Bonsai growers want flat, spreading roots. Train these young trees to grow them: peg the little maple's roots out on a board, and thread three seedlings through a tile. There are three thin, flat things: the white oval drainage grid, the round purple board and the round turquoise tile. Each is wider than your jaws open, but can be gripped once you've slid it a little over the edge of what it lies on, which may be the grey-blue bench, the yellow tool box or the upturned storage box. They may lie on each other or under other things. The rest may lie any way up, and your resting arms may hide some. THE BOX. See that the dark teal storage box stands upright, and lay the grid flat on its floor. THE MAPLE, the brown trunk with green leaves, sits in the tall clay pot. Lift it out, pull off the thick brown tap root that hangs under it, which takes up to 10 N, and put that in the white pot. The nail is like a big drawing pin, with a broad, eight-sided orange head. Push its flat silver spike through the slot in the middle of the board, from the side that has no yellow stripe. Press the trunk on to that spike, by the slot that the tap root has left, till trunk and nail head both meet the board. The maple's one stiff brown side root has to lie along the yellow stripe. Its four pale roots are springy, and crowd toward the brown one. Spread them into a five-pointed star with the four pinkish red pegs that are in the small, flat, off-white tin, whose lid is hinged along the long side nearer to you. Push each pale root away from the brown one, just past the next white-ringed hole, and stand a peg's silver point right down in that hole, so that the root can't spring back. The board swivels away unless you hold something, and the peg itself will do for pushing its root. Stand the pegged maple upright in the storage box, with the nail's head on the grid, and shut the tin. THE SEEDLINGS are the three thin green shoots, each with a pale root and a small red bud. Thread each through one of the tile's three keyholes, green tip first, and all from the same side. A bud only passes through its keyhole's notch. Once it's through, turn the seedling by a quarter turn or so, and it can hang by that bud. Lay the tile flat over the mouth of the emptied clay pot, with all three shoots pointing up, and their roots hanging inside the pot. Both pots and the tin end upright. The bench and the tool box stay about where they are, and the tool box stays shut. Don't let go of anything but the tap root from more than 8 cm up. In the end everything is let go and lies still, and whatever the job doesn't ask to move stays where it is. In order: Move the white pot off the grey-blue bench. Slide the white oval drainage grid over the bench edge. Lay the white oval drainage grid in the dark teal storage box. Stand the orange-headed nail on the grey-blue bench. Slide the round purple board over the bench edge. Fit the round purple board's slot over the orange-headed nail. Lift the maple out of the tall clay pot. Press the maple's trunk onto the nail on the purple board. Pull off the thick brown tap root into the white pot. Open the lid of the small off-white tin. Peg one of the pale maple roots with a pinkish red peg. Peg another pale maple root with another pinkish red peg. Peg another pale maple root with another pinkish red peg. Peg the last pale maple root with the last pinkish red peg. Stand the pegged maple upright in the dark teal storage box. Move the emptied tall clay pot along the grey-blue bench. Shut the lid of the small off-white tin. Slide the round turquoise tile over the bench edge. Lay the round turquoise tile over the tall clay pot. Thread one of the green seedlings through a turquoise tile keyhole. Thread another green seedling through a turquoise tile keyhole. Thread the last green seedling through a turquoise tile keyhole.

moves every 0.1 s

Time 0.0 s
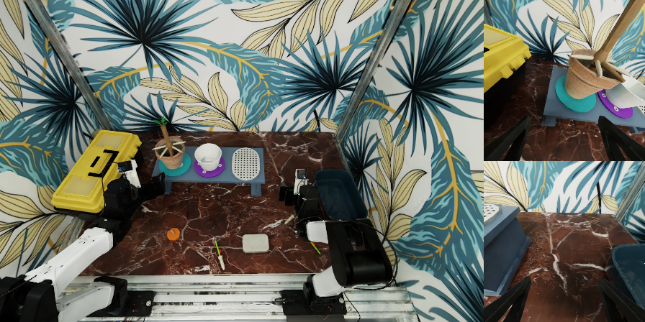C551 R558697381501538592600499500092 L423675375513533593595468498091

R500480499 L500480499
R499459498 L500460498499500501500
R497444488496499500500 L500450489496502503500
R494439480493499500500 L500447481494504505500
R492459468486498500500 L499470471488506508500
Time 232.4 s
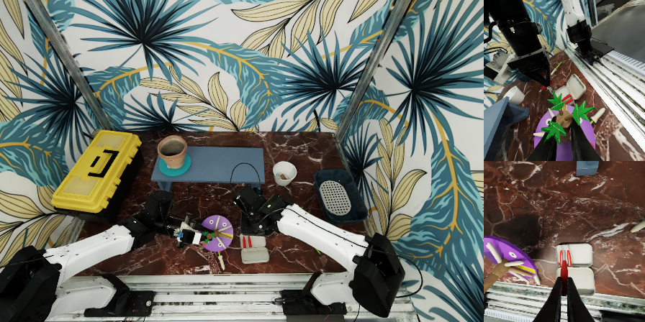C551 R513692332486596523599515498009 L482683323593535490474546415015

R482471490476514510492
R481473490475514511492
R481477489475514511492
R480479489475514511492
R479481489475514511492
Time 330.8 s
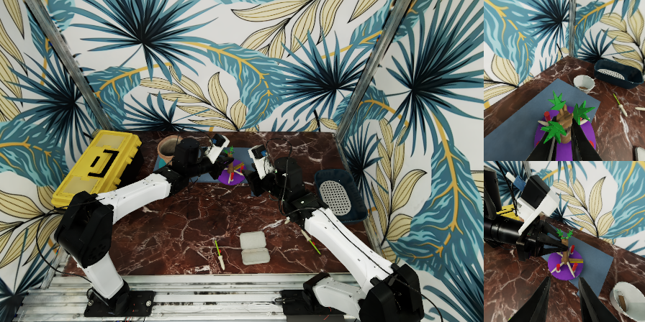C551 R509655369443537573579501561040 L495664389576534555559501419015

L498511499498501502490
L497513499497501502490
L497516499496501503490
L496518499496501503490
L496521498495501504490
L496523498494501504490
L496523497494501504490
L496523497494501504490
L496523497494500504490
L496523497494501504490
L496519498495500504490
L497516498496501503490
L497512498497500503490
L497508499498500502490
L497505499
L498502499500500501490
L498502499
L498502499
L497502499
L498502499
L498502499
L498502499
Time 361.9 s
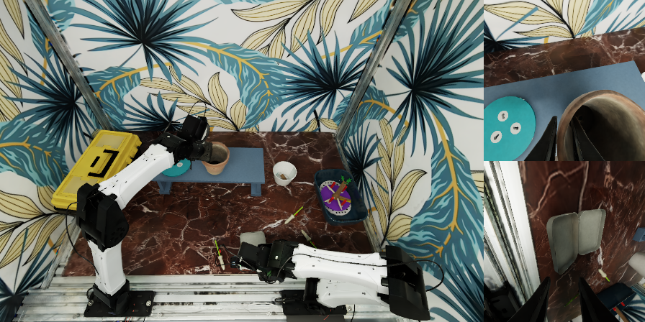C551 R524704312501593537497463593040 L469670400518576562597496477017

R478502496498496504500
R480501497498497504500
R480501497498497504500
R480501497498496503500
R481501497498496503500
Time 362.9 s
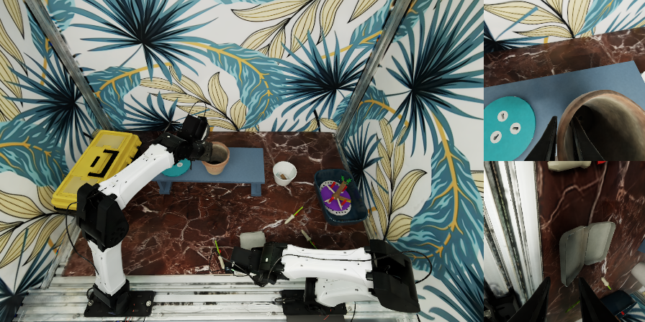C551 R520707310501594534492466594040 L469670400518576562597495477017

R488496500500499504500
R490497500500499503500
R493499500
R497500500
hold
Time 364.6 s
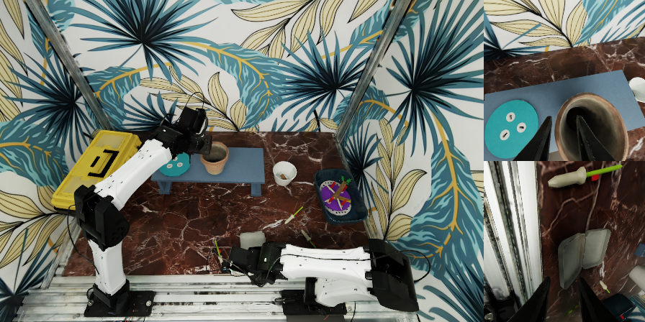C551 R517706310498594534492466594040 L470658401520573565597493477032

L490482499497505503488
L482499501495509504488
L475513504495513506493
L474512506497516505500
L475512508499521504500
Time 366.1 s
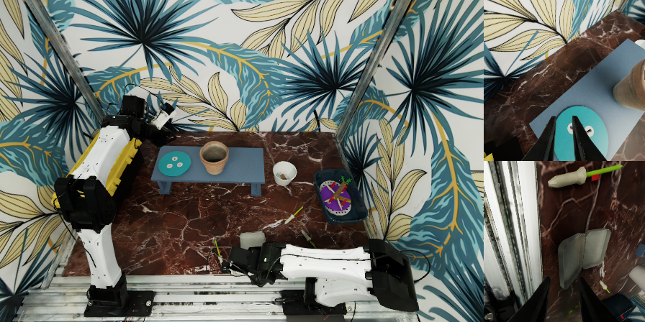C551 R517706310498594534492466594040 L437666416550571550572498431021

L488522508504521499500
L489524504502520499500
L494519503502518498500
L494521500500516498500
L497520498499514498500
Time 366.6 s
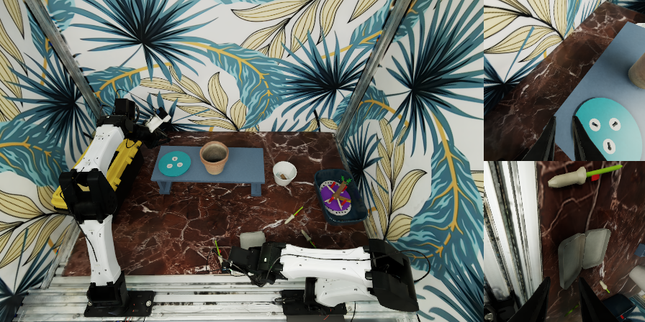C551 R517706310498594534492466594040 L430673420558569544560501420021

L498518498500513498500
L500516497499511498500
L500515496498509498500
L501513496498508497500
L501513496498507497500
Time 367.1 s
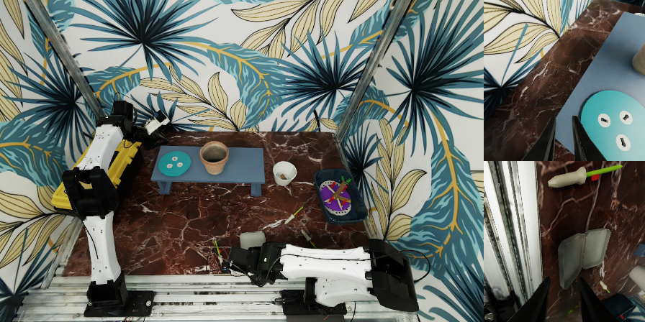C551 R517706310498594534492466594040 L428677421561568541553503415021

L500514496498507497500
L500514497498507497500
L500514498497507497500
L501512497497506497500
L503510495497505497500
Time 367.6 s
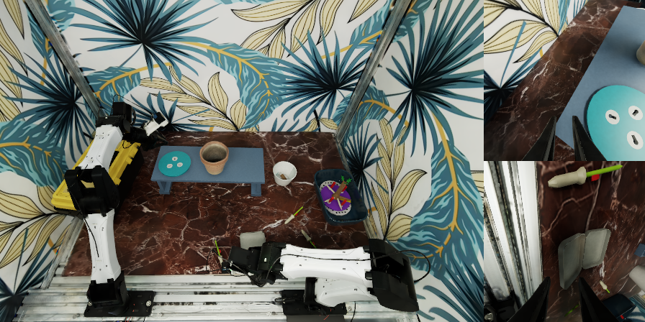C551 R517706310498594534492466594040 L426680422562568539550505413021

L505508492496504497500
L505507493496503497500
L505507493496503497500
L505507493496503497500
L504507494496503497500
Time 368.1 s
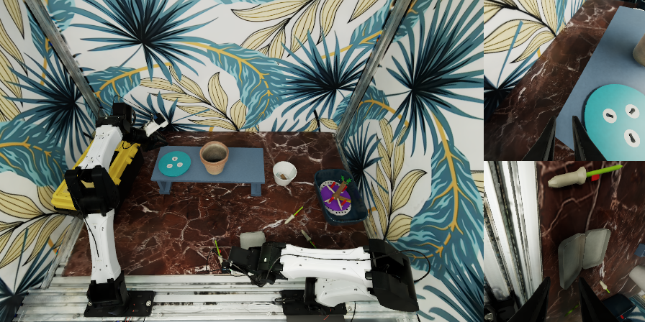C551 R517706310498594534492466594040 L427680421564567537548503412021

L503507496497502498500
L502504498
hold
L500497501
L500498501
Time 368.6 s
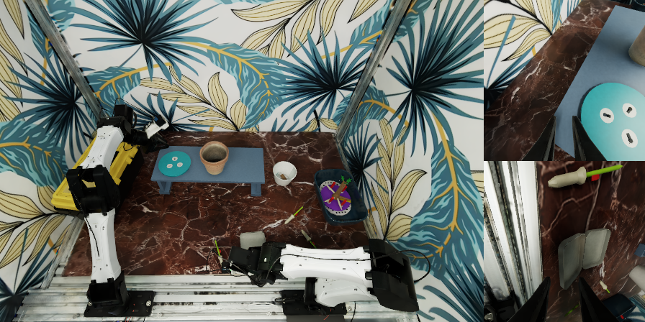C551 R517706310498594534492466594040 L428682420566567534547499412021

L499498501
hold
hold
R500503498500500500507
R501506497500499500507
R501508496
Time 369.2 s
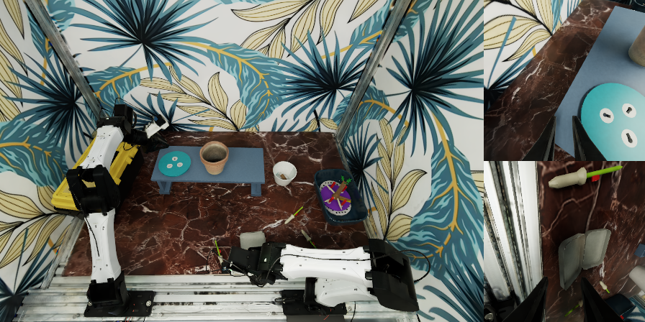C551 R517706309497594534492466594046 L428682420566567534547500412021

R502510496
R503510496
R504509497
R503507498
R503507498
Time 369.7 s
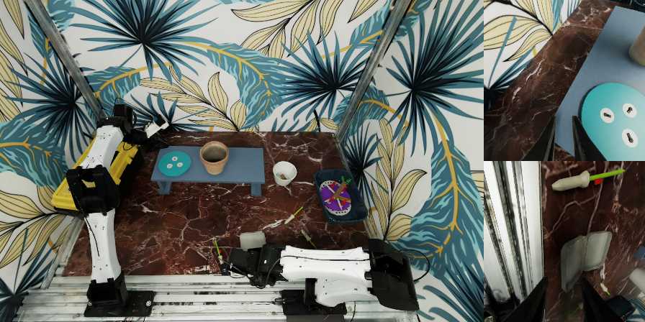C551 R517707309496594534491465593046 L427682420566567534547500412021

R504507498
R504507498
R504506498
R502503499
hold
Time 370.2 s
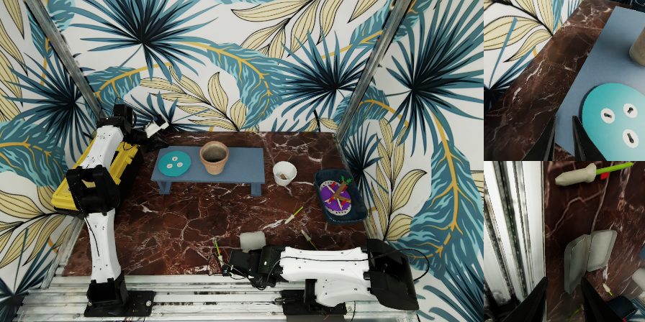C551 R518708308497594534491466594046 L427682421566567535547500412021

hold
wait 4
R499506505
R499510509
R498513512
R497508510
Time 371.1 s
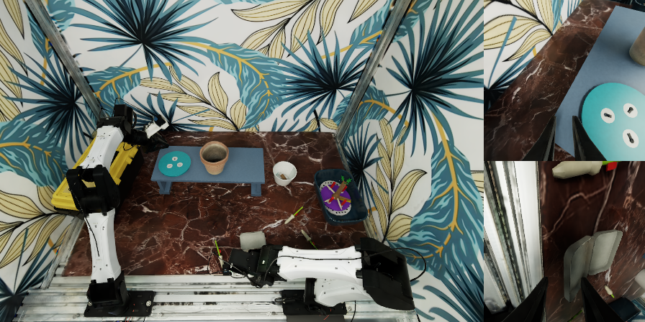C551 R518711310499594534492466594046 L427682420566567534547500412021

R495506509
R495505508
R497506508
R498507508
R497507507
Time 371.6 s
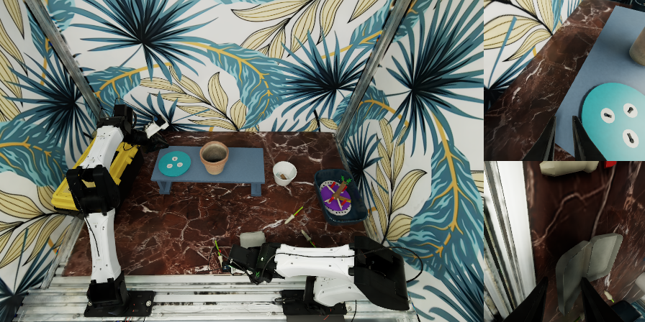C551 R517714313498594535492465593046 L427682420566567534547500412021

R497507507
R497505505
R497502503
R497501502
R498501501
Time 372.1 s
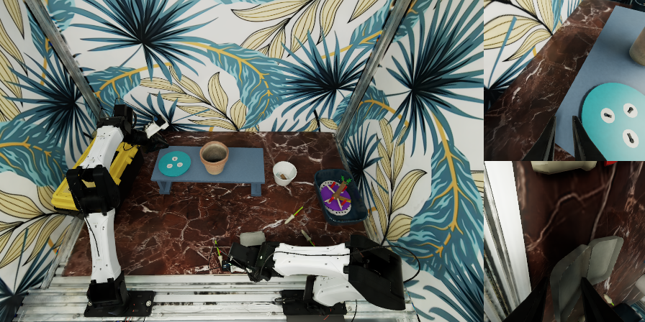C551 R517715314498594535491465593046 L427682420566567534547500412020

hold
hold
hold
hold
R500500499499499501479
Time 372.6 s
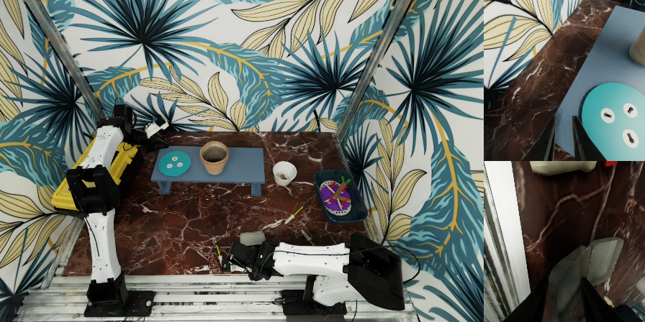C551 R517716314497594534491465593042 L427682420566567534547500412020

R500500500500499501479
R500500500500499500489
hold
R499498500
R499498501
R499495501493500500500
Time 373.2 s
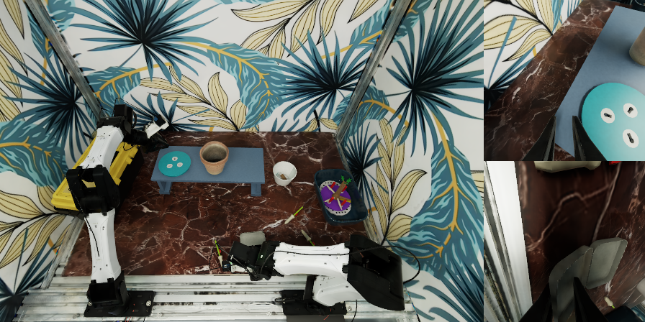C551 R517716314497594533490466594026 L427682420566567534547500412020

R499491501486500499500
R498488502481500499500
R498489499478498498500
R500491496475497496494
R502492494474496495494
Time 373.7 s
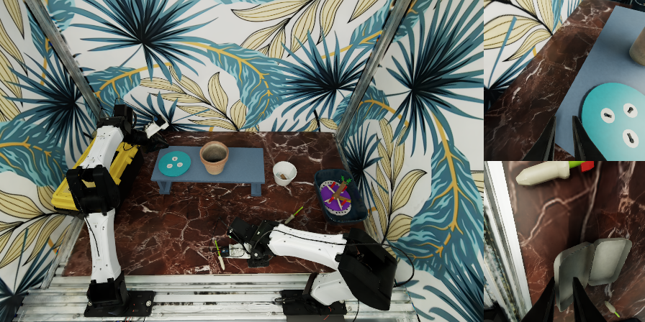C551 R516712318498599514494486599023 L427682420566567534547500412020

R500500500500500500500
R500500500500500500500
R501501498
R498497503
R497497503
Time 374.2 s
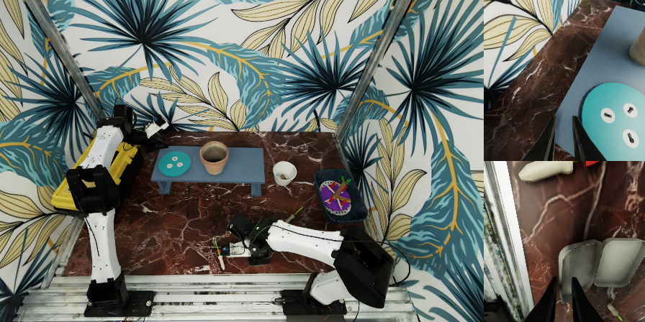C551 R516713318499599511493489599021 L427682420565567534547500412020

R498498502
R499500500
R499501500500500500500
R500501499
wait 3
R501501498
hold
hold
R501496499501500500507
R500492500503500500507
R500492500509501501505
R500493499514501501500
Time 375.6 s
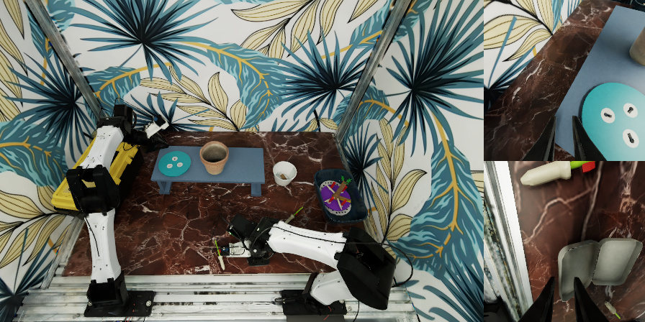C551 R516711318498599514493486599028 L427682420565567534547500412020

R500496498518501501500
R500497501520503501500
R499496505521504502500
R498495507522505503500
R497494508523505504500
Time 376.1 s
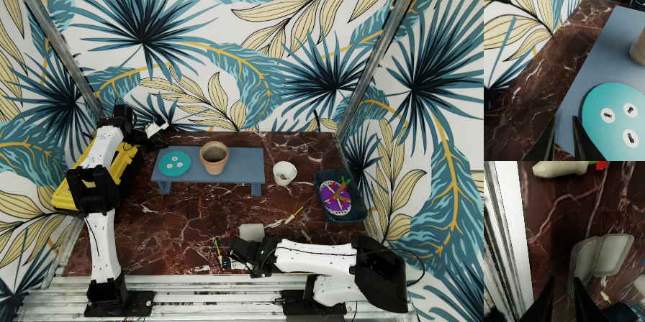C551 R517712314498594534490466593028 L427682420565567534547500412020

R497494507523505504500
R497493508524506504500
R497492508524506505500
R497492508524506505500
R498493508524506504500
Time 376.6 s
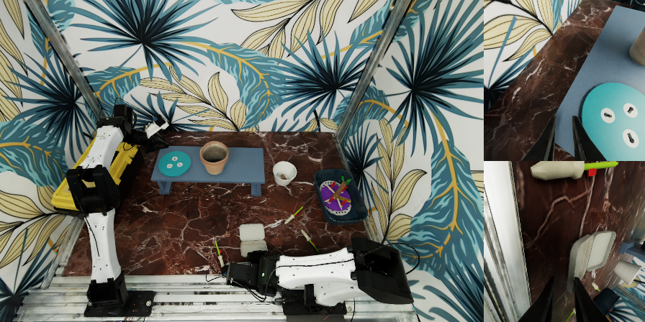C551 R517712313496583556491444582028 L427682420565567534547500412020

R499493508518505504500
R499493509513505504500
R499492509509504504500
R498493507506503503500
R498495505505502502500
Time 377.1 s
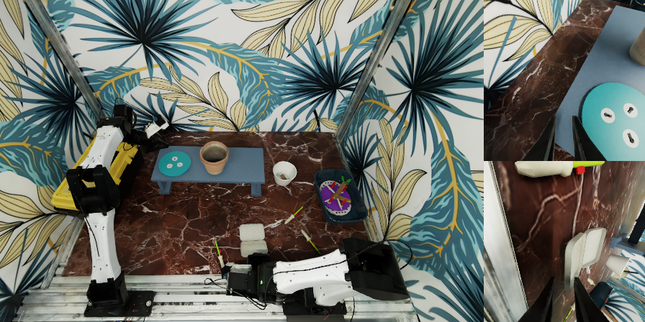C551 R517711314497577564494436576028 L427682420565567534547500412020

R498495504504502502500
R498496504504501501500
R499497502
R499499501
hold
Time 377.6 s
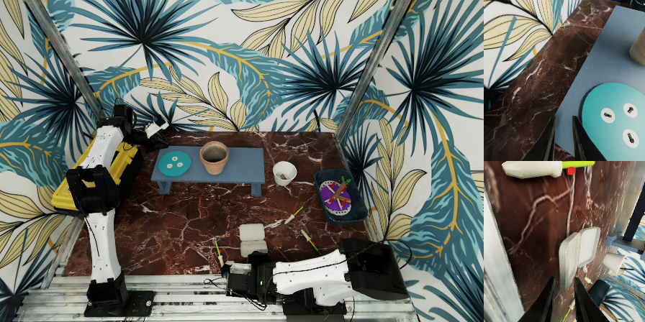C551 R517710315496574567496433574028 L427682420565567534547500412020

hold
hold
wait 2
R499503504
R499507509
R499510512
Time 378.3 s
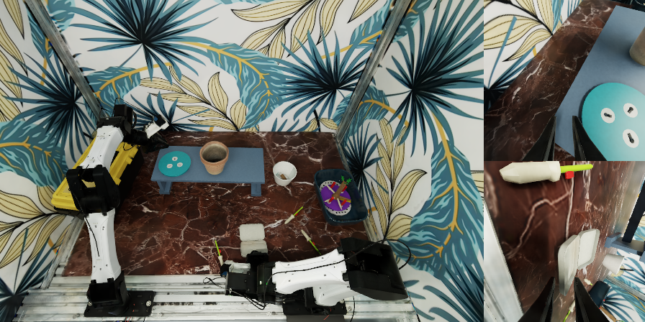C551 R516710316496574567497432574028 L427682420565567535547500412020

R500511512
R499510509
R498507506
R498507505
R499508505
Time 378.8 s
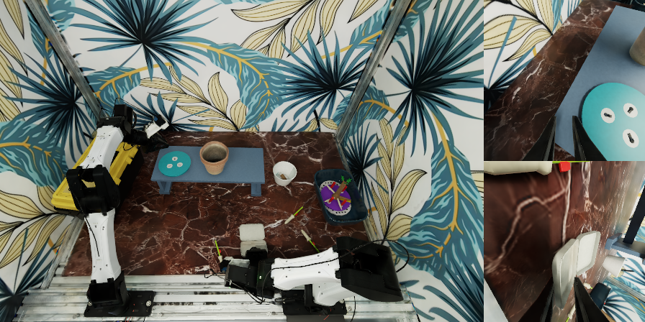C551 R515713320496573568497432573028 L427682420565567535547500412020

R500509506498500500500
R500509506
R500507504
R500506501
R500506499
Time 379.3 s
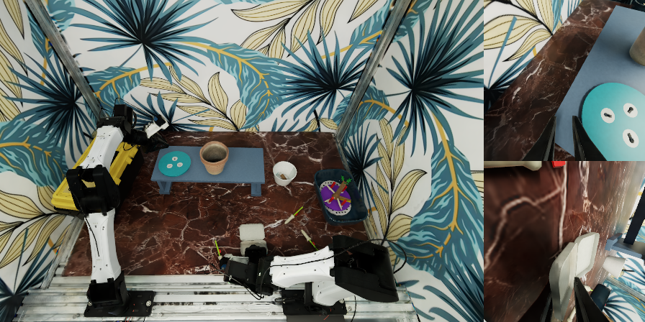C551 R515714322496572569498431572028 L427682420565567535547500412020

R501506498497499499500
R502506498497499499500
R502505498
R502504499
R501502499
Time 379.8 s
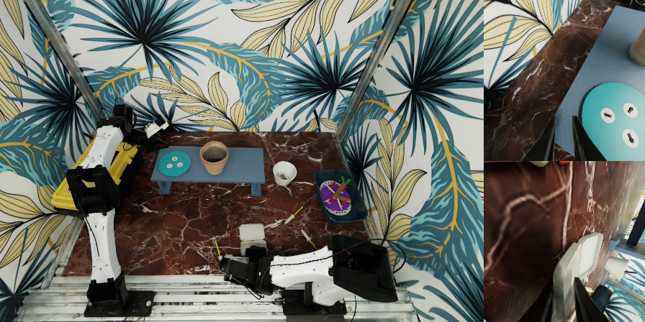C551 R515715322496574567496433574028 L427682420565567535547500412020

hold
hold
hold
hold
R502498500500500500495
R503497499500500500495
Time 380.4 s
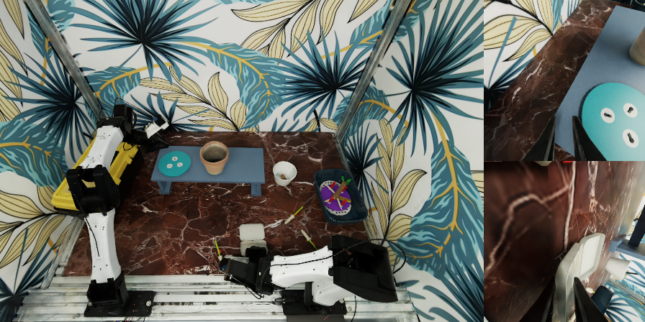C551 R515715322496574567496433574025 L427682420565567535547500412020

R503497499500500500494
R503498500500501500494
R503499500500501499494
R503499499500500499494
R502499500500501499494
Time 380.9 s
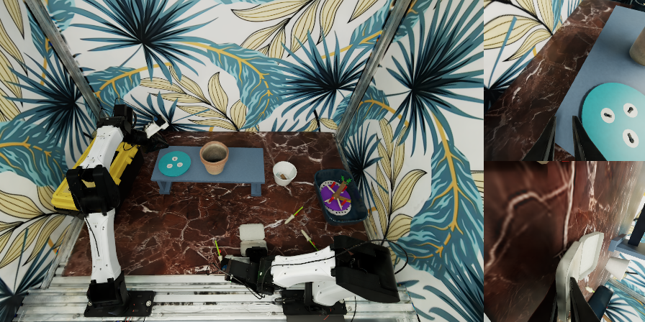C551 R516715321496575567496433574015 L427682420565567535547500412020

R501499500500501500494
R500497501494500500495
R499494501488500500495
R498493499483500500495
R498494495479498499495
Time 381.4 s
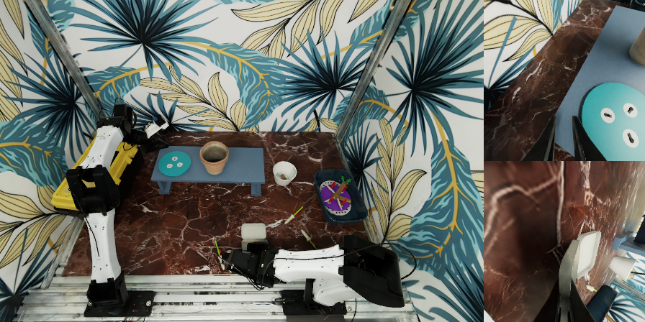C551 R517713323498580560499440580009 L427682420565567535547500412020

R497494492478496499495
R497494491477496499495
R496494491477496499507
R496494491477496499500
R496495491477495499500
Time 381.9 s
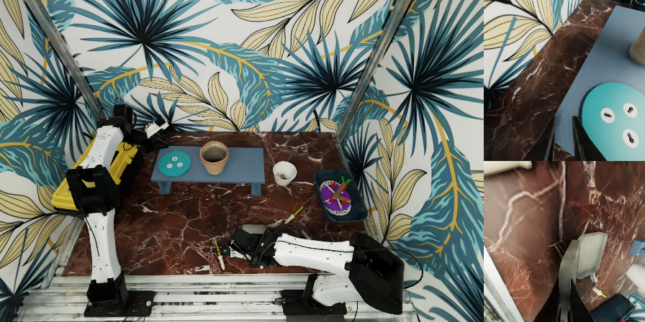C551 R517710323499593537501463593009 L427682420565567535547500412020

R497497490477495498500
R497497490477495499500
R497496490477495499500
R497496491477495500500
R497496491476495500500
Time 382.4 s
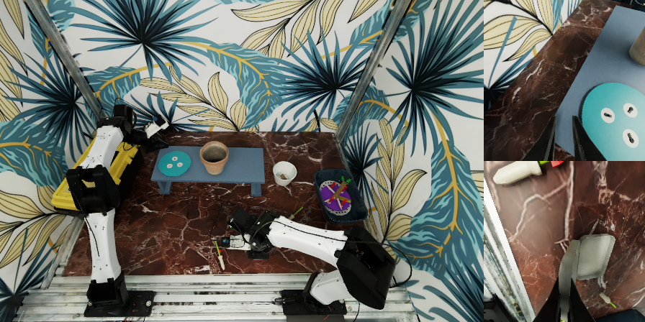C551 R517709323500599513500487599009 L427682420565567535547500412020

R498496490476496500500
R498496490476496500500
R498496489476496500500
R499496489476496500500
R499495490475496500500
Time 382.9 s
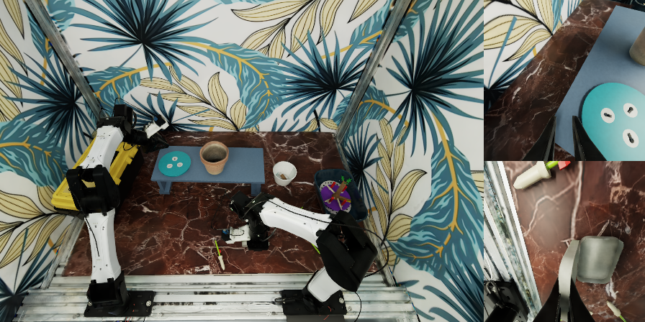C551 R517708323501599489501511599009 L427682420565567535547500412020

R500495489475496501500
R500495488474496501500
R501496487474497501500
R501496487473497500500
R501496486473497500500
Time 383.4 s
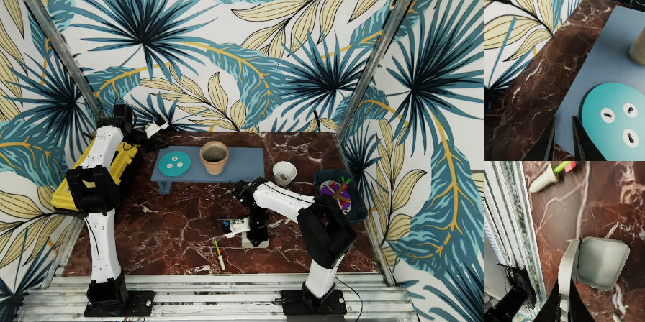C551 R517707324501593464500536593009 L427682420565567535547500412020

R502496487473497500500
R502496487473497500500
R503497488478497499500
R503497487484498499500
R503497486489498499500
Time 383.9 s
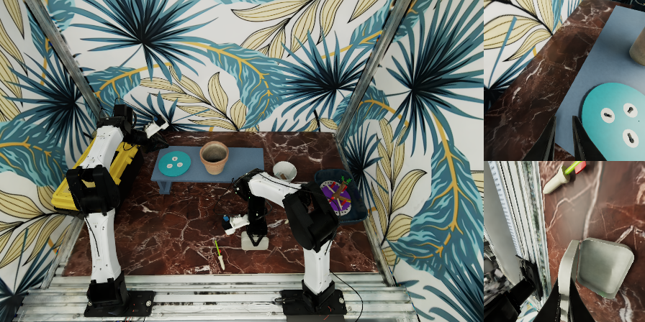C551 R517707324501585447499553585009 L427682420565567535547500412020

R502497488492498499500
R502498489492499499500
R502498489492499499500
R501498491493499500500
R500498494496499500500
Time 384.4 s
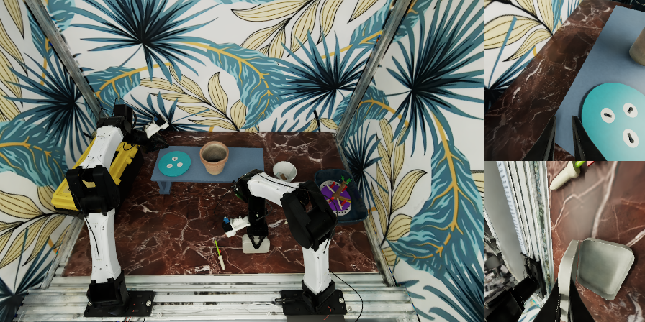C551 R518707322503581442499558581009 L427682420565567535547500412020

R499498497
R499498499
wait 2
R499500502
R499500502
hold
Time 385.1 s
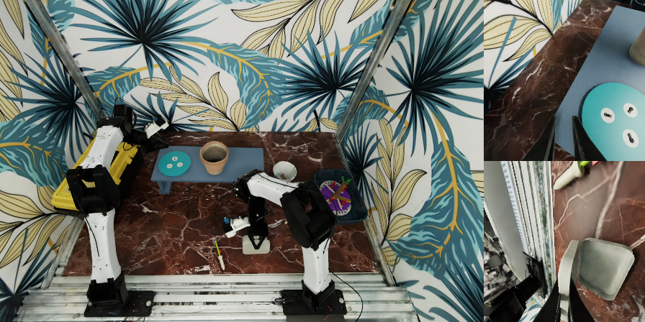C551 R518707321503581441499559581009 L427682420565567535547500412020

hold
hold
hold
R500500501500500500517
R500500501500500500517
R500500500500500500511
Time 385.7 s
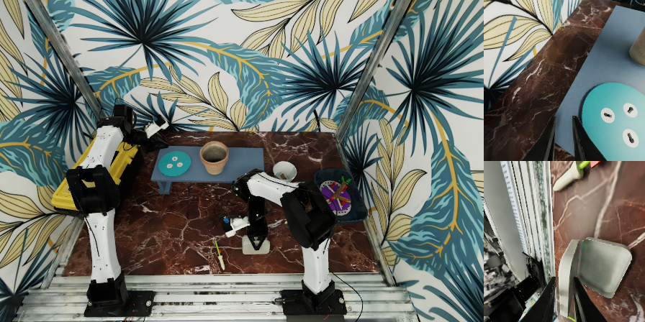C551 R517707321502581441498559581025 L427682420565567535547500412020

hold
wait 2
R501493504
R501486509
R500480514
R502477515
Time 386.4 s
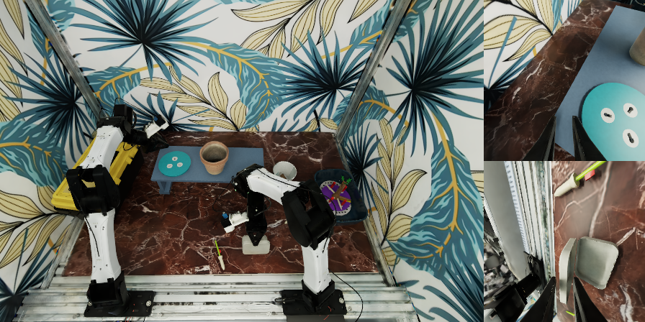C551 R516702325501582442498558582025 L427682420565567535547500412020

R505482506506500499475
R506487497512500498475
R507489491519500498491
R504488494525500499500
R500490498528500500500
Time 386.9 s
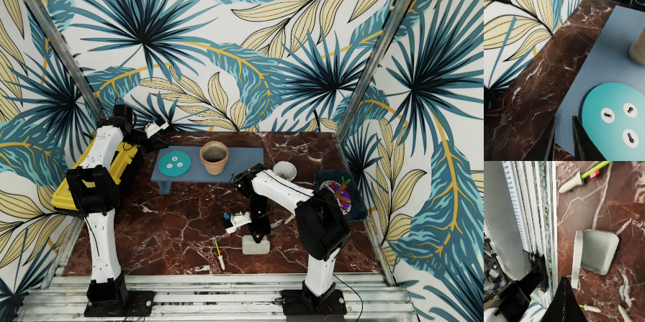C551 R518696322502589454497546589000 L427682420565567535547500412020

R498494502529501500500
R499499506522503500500
R498502510515503500500
R498503513510503500500
R498504510507502500500
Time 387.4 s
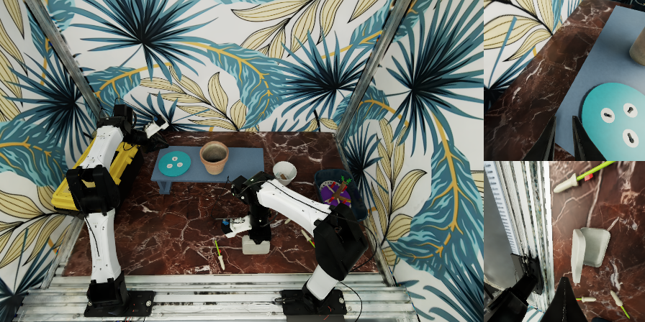C551 R518695321503595470497531595000 L427682420565567535547500412020

R499503509506502501500
R499503508506502501500
R499502506505501501500
R499500504504501501500
R499498503
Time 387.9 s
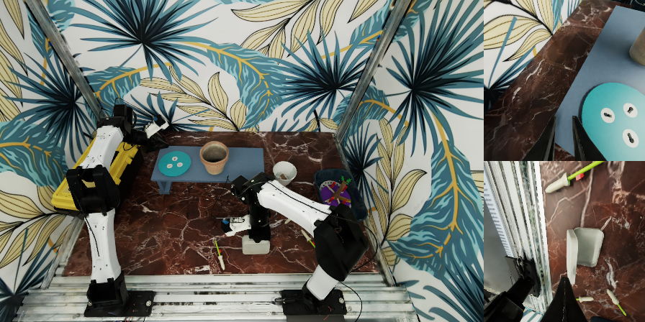C551 R517696323502597474498526597000 L427682420565567535547500412020

R500498501
hold
hold
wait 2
R500503498507500500500
R500506496515500501500
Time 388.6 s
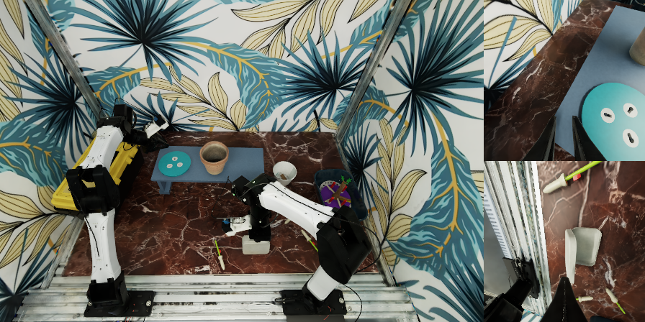C551 R518696322502597478499523597000 L427682420565567535547500412020

R499508496521500501500
R496508500524501502500
R494512510518502502500
R494517516511503502500
R493516524506502501500
